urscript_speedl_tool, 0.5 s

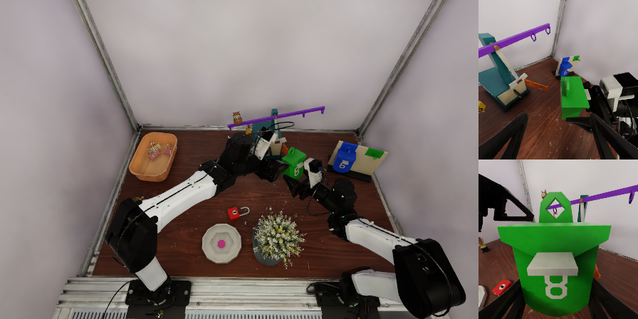R 206 696 494, -61 11 78, 79 2 61, 70. L 129 623 495, 79 37 49, 59 -22 -78, 90. Camera 894, 2 79 62, 100 -2 0

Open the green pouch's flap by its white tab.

speedl(in_tool([0.000, 0.000, 0.000, 0.00, 0.00, 0.00]), a=5) # right
rq_move(92) # right
speedl(in_tool([-0.022, 0.019, 0.011, 0.00, 0.00, 0.00]), a=5) # left
rq_move(9) # left
